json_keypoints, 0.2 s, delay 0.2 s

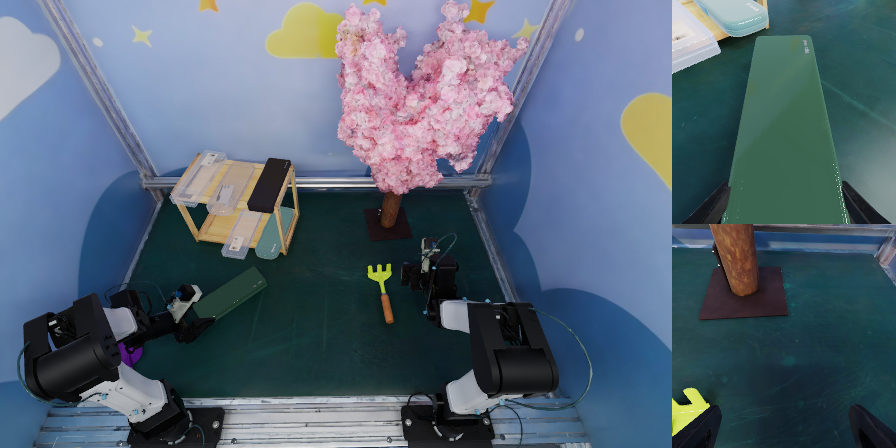R 380 -307 75, 84 -5 -54, -2 -100 5, 92. L 265 300 36, 55 -65 -52, -76 -65 0, 69. Camera -127 -46 885, 63 -1 -77, -1 -100 1
{"right": {"points": [279.3, -301.5, 139.8, 381.8, -251.2, 72.6, 379.0, -363.0, 77.9]}, "left": {"points": [199.1, 378.0, 98.6, 231.2, 271.2, 35.7, 299.3, 328.7, 35.9]}}

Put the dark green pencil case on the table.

{"right": {"points": [279.4, -301.5, 139.9, 381.9, -251.1, 72.8, 379.1, -363.0, 78.1]}, "left": {"points": [199.2, 373.9, 85.7, 246.0, 279.8, 22.9, 283.0, 310.9, 22.5]}}
